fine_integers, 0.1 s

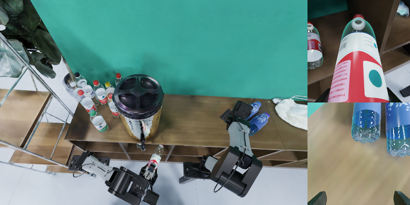R 256 -485 405, 42 -47 -77, -75 -66 -1, 82. L 24 -32 142, 83 -31 -47, -38 -92 -5, 60. Camera -130 -30 1155, 54 1 -84, 5 -100 2
25622,-48497,40487,24800,-11302,8924,8200,2399,-3165,14206,25092,-5340,15231,6028

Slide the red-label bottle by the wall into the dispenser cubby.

25512,-51619,39651,24246,-10820,9589,8326,5452,-4621,11940,25161,-3938,16112,5678
